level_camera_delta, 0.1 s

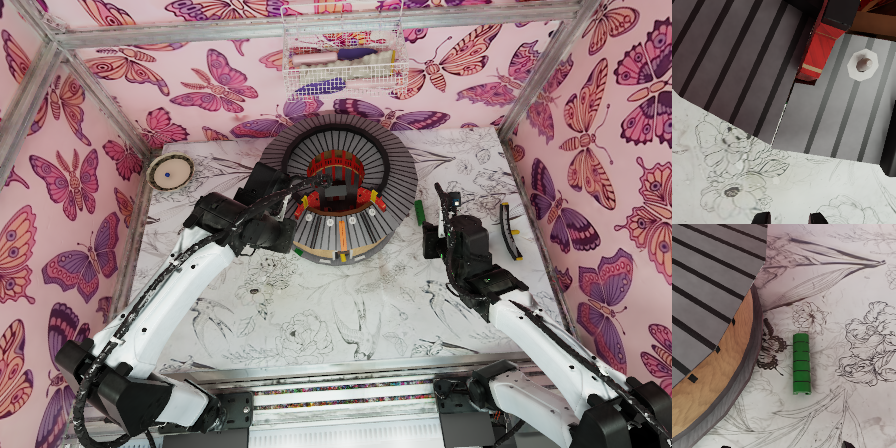R 222 706 343, -7 58 81, 100 -1 9, 47. L -128 647 294, 10 93 34, 96 -1 -26, 16. Camera 869, -1 90 44, 100 1 0

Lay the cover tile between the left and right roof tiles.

R512511528517503503501 L500500500500500500499
